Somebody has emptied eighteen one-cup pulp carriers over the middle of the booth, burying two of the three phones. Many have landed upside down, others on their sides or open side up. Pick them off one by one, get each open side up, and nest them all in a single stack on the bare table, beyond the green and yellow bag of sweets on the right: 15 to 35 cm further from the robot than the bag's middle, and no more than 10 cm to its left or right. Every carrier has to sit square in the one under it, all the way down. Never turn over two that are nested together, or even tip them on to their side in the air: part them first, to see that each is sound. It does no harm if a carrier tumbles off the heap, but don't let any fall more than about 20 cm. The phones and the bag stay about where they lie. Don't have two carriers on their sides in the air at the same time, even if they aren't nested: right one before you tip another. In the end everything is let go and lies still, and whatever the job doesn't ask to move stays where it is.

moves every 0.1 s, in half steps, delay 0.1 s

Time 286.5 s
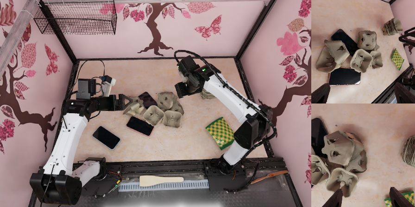C561 R539681368492594532596498529066 L465671348562564545578444473092

R561474505501512506500
R563480504501512506500
R575482511499516507500
R562480507501514506500
R556480508503512505500
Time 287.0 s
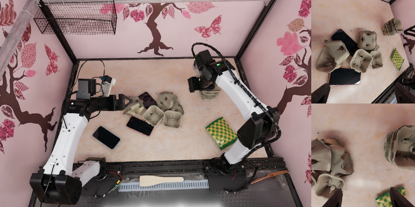C561 R554681373494595531599501516066 L465671348562564545578444473092

R556484508503510505500
R570488514502512508500
R557486511503510505500
R548490511505504504500
R535494511505498504500
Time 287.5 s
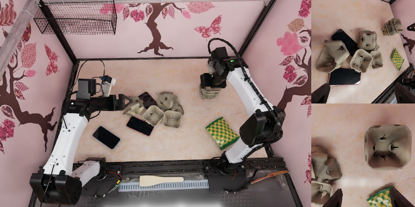C561 R568682377495595530600503505066 L465671348562564545578444473092

R536498513505498504500
R539498514
R529500512
R515500508
R511502508
